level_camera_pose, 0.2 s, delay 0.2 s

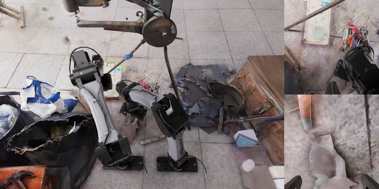R -45 893 398, 0 100 -5, 94 -2 -35, 88. L -160 635 434, 13 86 49, 98 -18 4, 0. Camera 933, 0 86 52, 100 0 0
R489723350500600495594498465088 L460659359513586549598482504000

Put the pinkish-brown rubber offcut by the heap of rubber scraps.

R488723352500600499594500467088
